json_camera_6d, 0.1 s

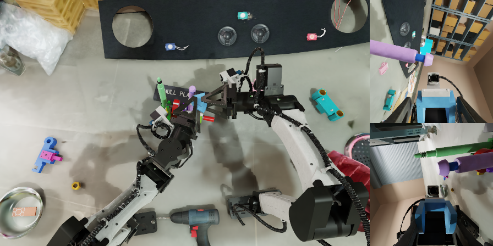R 63 -59 620, -97 1 23, 21 42 89, 43. L 31 -52 626, 40 -86 31, -20 -41 -89, 59. Camera 829, 0 -31 -95
{"right": {"position": [0.063, -0.059, 0.620], "rotation": [0.084, -0.910, 0.407, 0.211, 0.415, 0.885], "gripper": 0.043}, "left": {"position": [0.031, -0.052, 0.626], "rotation": [-0.897, -0.293, 0.332, -0.196, -0.410, -0.891], "gripper": 0.059}}

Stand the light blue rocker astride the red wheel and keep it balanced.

{"right": {"position": [0.063, -0.059, 0.619], "rotation": [0.084, -0.909, 0.407, 0.210, 0.416, 0.885], "gripper": 0.000}, "left": {"position": [0.032, -0.053, 0.624], "rotation": [-0.896, -0.290, 0.337, -0.202, -0.410, -0.889], "gripper": 0.056}}
